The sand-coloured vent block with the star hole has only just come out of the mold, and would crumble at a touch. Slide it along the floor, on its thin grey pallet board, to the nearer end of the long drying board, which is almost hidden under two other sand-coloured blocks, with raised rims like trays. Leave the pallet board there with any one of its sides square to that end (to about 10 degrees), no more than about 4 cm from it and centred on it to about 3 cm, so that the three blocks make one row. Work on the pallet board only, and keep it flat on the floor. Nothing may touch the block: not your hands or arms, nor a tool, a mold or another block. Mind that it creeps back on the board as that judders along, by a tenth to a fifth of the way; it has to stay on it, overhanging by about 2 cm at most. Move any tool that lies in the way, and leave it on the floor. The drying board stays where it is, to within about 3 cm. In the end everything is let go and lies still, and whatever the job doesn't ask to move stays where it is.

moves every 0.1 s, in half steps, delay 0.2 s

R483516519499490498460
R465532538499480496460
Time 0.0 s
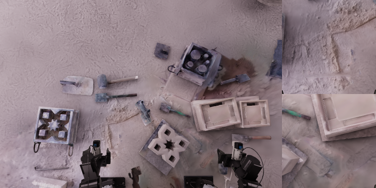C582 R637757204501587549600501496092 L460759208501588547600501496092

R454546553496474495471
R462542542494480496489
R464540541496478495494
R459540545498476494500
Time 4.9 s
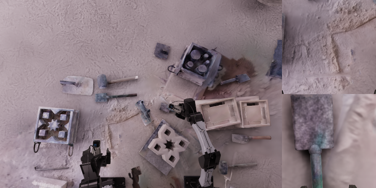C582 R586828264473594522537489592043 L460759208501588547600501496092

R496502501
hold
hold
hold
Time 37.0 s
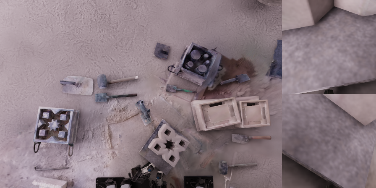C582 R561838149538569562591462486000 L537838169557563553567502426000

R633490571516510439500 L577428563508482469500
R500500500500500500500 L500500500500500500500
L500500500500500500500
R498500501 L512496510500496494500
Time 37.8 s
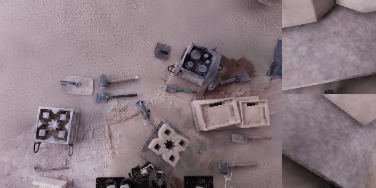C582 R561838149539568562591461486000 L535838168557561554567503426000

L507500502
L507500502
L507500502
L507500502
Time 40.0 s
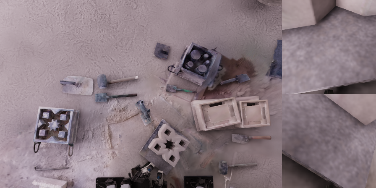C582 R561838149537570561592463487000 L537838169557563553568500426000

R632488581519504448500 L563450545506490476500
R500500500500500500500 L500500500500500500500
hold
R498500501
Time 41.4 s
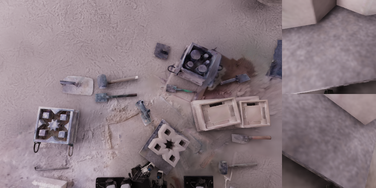C582 R561838149537571560592463486000 L537838169557563552568500427000

R598492575518500463500 L535476519505498492500
R623490591525502452500 L554462536507494485500
R622490589525502452500 L554462536507494485500
R620490588525500452500 L553462534507494485500
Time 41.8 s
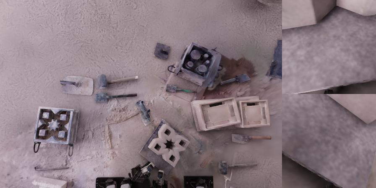C582 R561838149534573559593467488000 L537838169557563553568500426000

R620490588525500452500 L553462534507494485500
R620490588525500452500 L553464534507494485500
R500500500500500500500 L500500500500500500500
R500500500500500500500 L500500500
R498500501 L496502500
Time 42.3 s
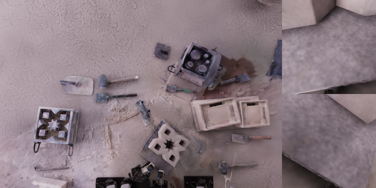C582 R561838149534573559593466487000 L537838169557563553568500427000

L497502497
L497502497
L497502497
L495504498
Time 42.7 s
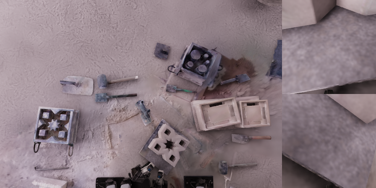C582 R561838149536573559593465487000 L537838169557563553568500426000

R509500507504498494500 L497498492502502499500
R515500512507496491500 L500492487
R540498528511496483500 L498492488502502499500
R564496547516498473500 L497492491
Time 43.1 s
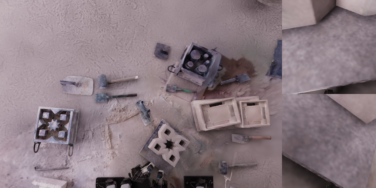C582 R561838149536572559593465486000 L537838169557563553568500426000

R585492563520498467500 L496494495501502497500
R588492566521498465500 L497494497
R613490582524498455500 L497494497
R638486598529498445500 L497494497
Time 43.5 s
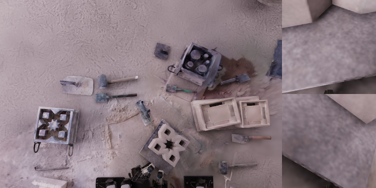C582 R561838149536572559593465486000 L537838168558563552567500426000

R636486597527498445500 L497494497
R633488596527498447500 L497494497
R633488596527498447500 L499494498
R633488596527498447500 L502496499
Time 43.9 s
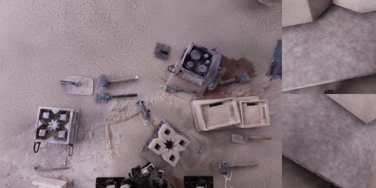C582 R561838149536573559593465487000 L536838168558563552567500425000

R633488596526498448500
R633488596526498448500
R633488596524498451500
R633488596524498451500
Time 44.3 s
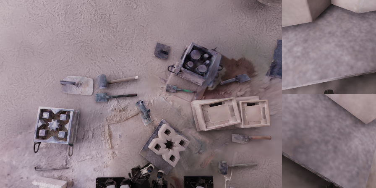C582 R562838149536572560592464486000 L536838167559562552566500425000

R633488596524498451500
R635488595524498449500
R635488595524498449500
R635488595524498451500
R635488595524498449500
R500500500500500500500 L500500500
hold
R498498501
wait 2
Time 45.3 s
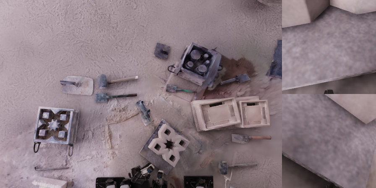C582 R561838149537571560592464486000 L537838167559562552566500425000

R503500503
R503500503
R506496500501498497500 L507500502
R508492497502494495500 L514500503498498501500
R508492497502494495500 L515500505
R508492497503496497500 L517498506
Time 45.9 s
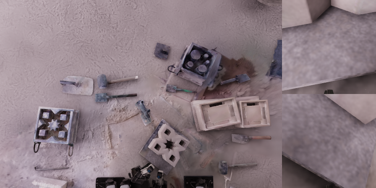C582 R562838149538571560592463486000 L536838167559562552566500425000

R530484517508494486500 L524486513500496494500
R554476536513494478500 L528476519503494490500
R572468552519494470500 L534468524504492488500
R572468552519494470500 L527474522505492490500
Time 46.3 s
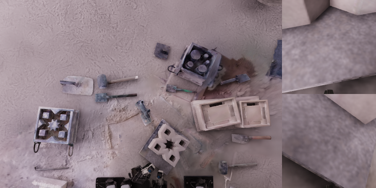C582 R562838149538571560592463486000 L538837167558562552566500425000

R594460570523492459500 L538458535506488483500
R615454588528492449500 L552438549510482475500
R615454586528492449500 L551440547511484477500
R500500500500500500500 L500500500500500500500
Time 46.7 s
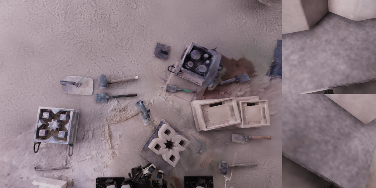C582 R562838149537571560592463486000 L539837168559561553567500425000

R500500500500500500500
R497498499
hold
L500498504
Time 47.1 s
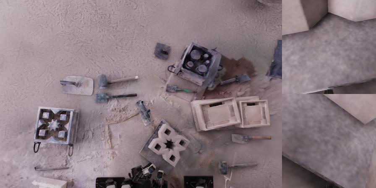C582 R562838149538570560591462486000 L539837168559561553567500425000

hold
hold
R498490494501496502500 L495506498
R495484491503494501500 L491512493499500503500
R494482489503494501500 L488516491
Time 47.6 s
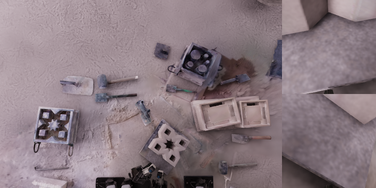C582 R562838149540569560591461485000 L539836168559561553567500425000

R492482490503494503500 L488516496
R493484492501494504500 L490512495
R493488494501492504500 L494508496
R493490494501492502500 L497504497
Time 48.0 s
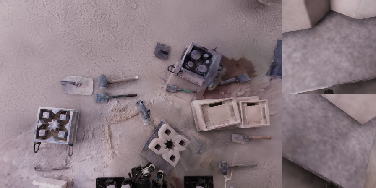C582 R562838149540569560591461485000 L538837168559561553567500426000

R497490497501492502500 L498504501
R500490500501492502500 L501502504
R504490505501492502500 L504502505
R508492510501492502500 L508500504
R503490509501492504500 L508500504
R503490509503494501500 L510500503
R503490509503494501500 L511498502
R503490508503494501500 L511498502
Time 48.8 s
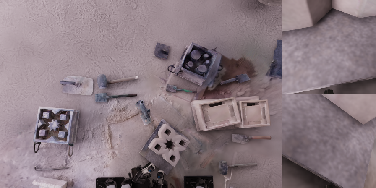C582 R562838149539570560591462485000 L538838168558561553568500426000

R503490508503494501500 L511498502
R503490508503494501500 L511498502
R503490508503494501500 L511498500
R503490509503494501500 L508498499
R503490509503494501500 L506498500
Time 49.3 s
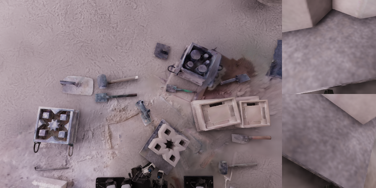C582 R562838149539570560591462485000 L538837168558562553567500426000

R503490508503494501500 L506498500
R503490508503494501500 L506498500
R503490508503494501500 L507498502
R503490508503494501500 L507498502
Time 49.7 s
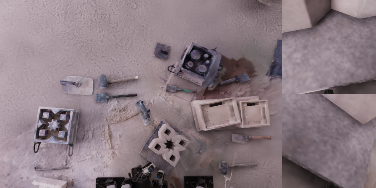C582 R562838149539570560591462486000 L538838168558562553567501426000

R503490509503494501500 L507498502
R503490508503494501500 L507498502
R503490508503494501500 L507498502
R503490508503494501500 L507498502
R503494509503494501500 L506498504
R505498509503494501500 L505498507
R529500528507494491500 L508494510
R552502549515496482500 L512490510500498496500
R574506567519498472500 L516486515500496494500
R574506567519498472500 L516486515502494493500
R593488579524496461500 L534470534503490486500
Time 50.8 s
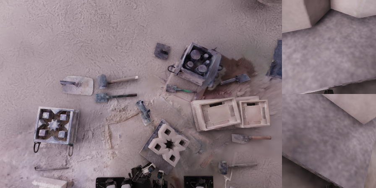C582 R562838149538571560592463486000 L538838168558562552566501425000

R613470593530494453500 L554456553504484482500
R610472592528494454500 L553458551504486482500
R608472590528494455500 L553458551505486479500
R500500500500500500500 L500500500500500500500
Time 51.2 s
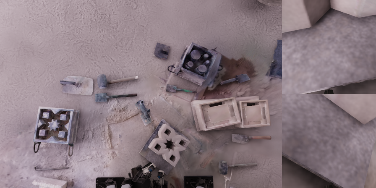C582 R562838149538570560592462486000 L537838168557564552566502425000

R500500500500500500500 L500500500500500500500
R507500508 L501494502502498493500
R503502503 L502494499502498495500
L497500497
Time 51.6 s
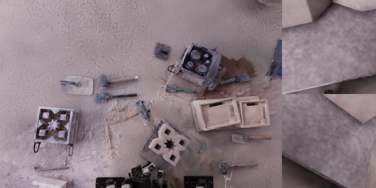C582 R563838149541569560590460484000 L537838168556565551566502425000

L495502498
L493502498
R504500505501494504500 L499502498501498497500
R508498510500488506500 L504502499502498495500
R516492515504488500500 L507494506504496492500
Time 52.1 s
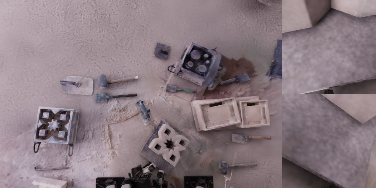C582 R563838150541569560590460484000 L538837169557563552566501425000

R523486521510490492500 L512488509503494490500
R526486525512492487500 L514484510503494490500
R529486526512492487500 L517480511502494489500
R532486529513492484500 L520478514504494488500
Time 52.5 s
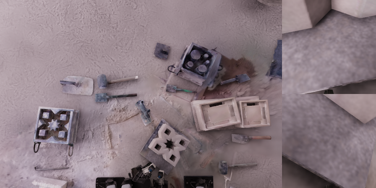C582 R563839150538571560592463486000 L538837169558562553567502426000

R535484532515492482500 L523474515503492486500
R538482535517492481500 L524472519505492485500
R542482538516492479500 L527468520505492483500
R545480541518490479500 L530464523505490483500
R548480544519490476500 L531462525506490481500
R553478546520490473500 L534458528506490481500
R557478550522490473500 L536456529507488478500
R559476551521490471500 L540452532507488478500
R562476554522490468500 L540450534509486478500
R566474557524490466500 L544446537508486476500
R569472560526490465500 L546442538510486475500
R572472563525490463500 L549440542509484473500
R575470566526490461500 L550436543511484472500
R579470569528490460500 L553432546510482471500
R579468571527490458500 L554430548512482470500
R500500500500500500500 L500500500500500500500
R500500500500500500500 L500500500500500500500
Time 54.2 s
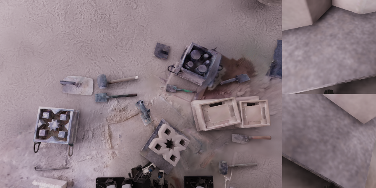C582 R563839150538570560592462486000 L538838169557563553567502426000

R495504493 L503498501502498493500
R495504493
R495504493 L495504498
R496504495 L495504498
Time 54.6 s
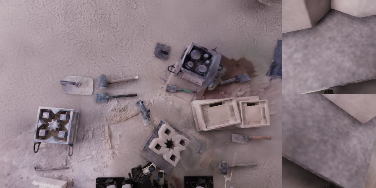C582 R563839150539569561591461485000 L539838169558562553567502426000

R495502493 L495504498
R495502493 L495504498
R499502498499496503500 L499502498
R503500503500492504500 L504502499496502500500
R527492522507492491500 L517486506499498492500
R548482538516492479500 L531470514501496485500
R564480551521492469500 L540458522503494480500
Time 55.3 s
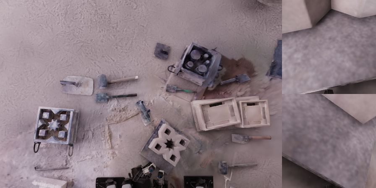C582 R563839150539569561591462486000 L539838169558561554567502426000

R579474565524492461500 L550448526504492475500
R581474568526492461500 L550446526504492475500
R584474571527492458500 L550446526506492475500
R588472576528490455500 L550446526506492475500
R591472579530490455500 L550446526504492477500
R594470583531490452500 L551446528504492477500
R596470588533490452500 L551446528506492475500
R596470588533490450500 L552446530506492475500
R596468588533490450500 L552448530506492476500
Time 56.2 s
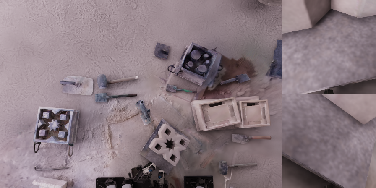C582 R564839150538569562591461486000 L539838169558562553567501426000

R500500500500500500500 L500500500500500500500
R500500500500500500500
R499498498
hold
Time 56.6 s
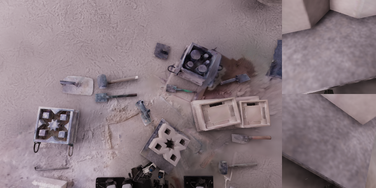C582 R564839150539568563591460486000 L539838169559561553567501426000

hold
hold
hold
R507496506499498503500 L507498502
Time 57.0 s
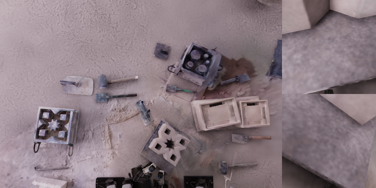C582 R564839150540567563590459486000 L539838169559561553567501426000

R510492509498494507500 L511498502497502499500
R529480528507492495500 L526476512503498490500
R546470545517492481500 L541456523506494483500
R559462557523492470500 L550436533510490475500
R570454570529490464500 L559418540514488467500
R571452572529490464500 L560418542512486468500
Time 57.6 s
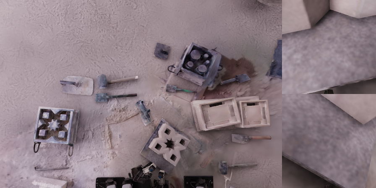C582 R564839150538568563592462487000 L539838169559561553567501426000

R573452576530488461500 L560418542512486470500
R500500500500500500500 L500500500500500500500
R500500500500500500500 L500500500
R501500497 L496502495
R504502499 L498502494
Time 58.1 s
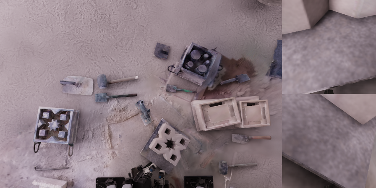C582 R565839150538568563591461487000 L540837169559562553567500425000

R504500499 L496502495
R504500499 L497502497
R504500499 L495502498
R508498504499496503500 L501502497
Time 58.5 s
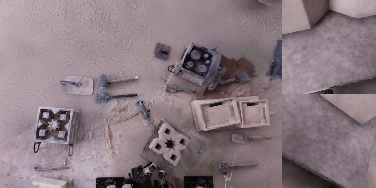C582 R565839150539567563591460486000 L540837169559562553567500425000

R512496509498494505500 L505502496
R532486529503492497500 L518482508503494490500
R552476549510494486500 L532460522506490483500
R572468567516494475500 L546438532509486473500
R572468569519494472500 L550436531511486472500
R570468568524496466500 L547438530511488472500
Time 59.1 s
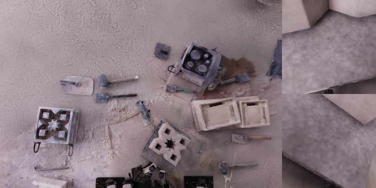C582 R565839150535569563593464489000 L540838169558562553567501425000

R570468568530496459500 L547438530509488473500
R590460588535494451500 L566428546510484469500
R608452609539492445500 L583420563510482464500
R500500500500500500500 L500500500500500500500
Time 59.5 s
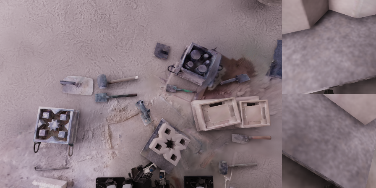C582 R565839150535569563592463490000 L540838169559561553567501425000

R500500500500500500500
R507496508 L501496504502496493500
L500500504500496496500
L495504504
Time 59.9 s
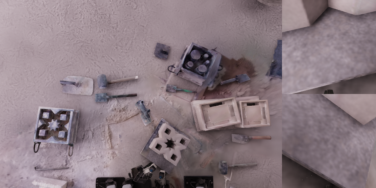C582 R566839150536567564592461489000 L540837168558562552566501425000

L494502500
L494502500
R518492519504500494500 L509494512502494493500
R535486536509500490500 L521486522503490490500
R534486534509500490500 L518486521503492490500
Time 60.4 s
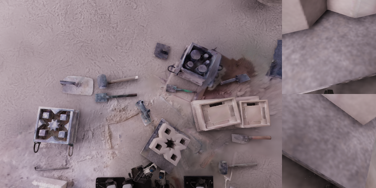C582 R566839150536567564591461489000 L541837168559561552566500425000

R544478545513498484500 L528474530504488488500
R553474557517498481500 L536464540506486483500
R561470563518496479500 L543454546508484480500
R568468569521496475500 L546448551509482478500
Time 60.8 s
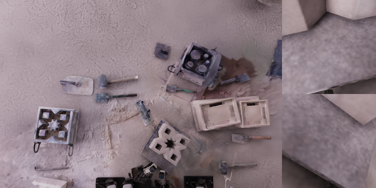C582 R566839150536567564592461489000 L541837168560560553566500425000

R572466574524496472500 L552444553508482476500
R575464577525496469500 L555440557510480475500
R500500500500500500500 L500500500500500500500
R500500500 L500500500
